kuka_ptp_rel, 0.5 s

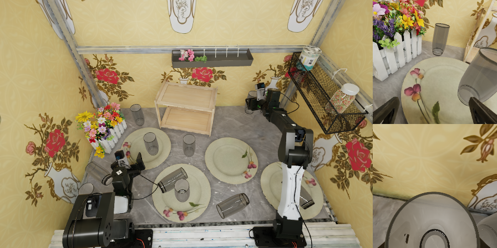R joints -5 137 112 -2 -17 -6, 672 -328 136, 88 19 -44, 20 -98 -3, 65. L joints 3 78 4 61 -2 -10, 327 331 104, 97 10 -22, 13 -98 14, 91. Camera -125 61 887, 64 0 -77, -2 -100 -1

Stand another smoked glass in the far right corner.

R: PTP_REL {A1 0.00, A2 5.19, A3 2.70, A4 3.88, A5 3.42, A6 1.49}
R: GRIP(24.3)
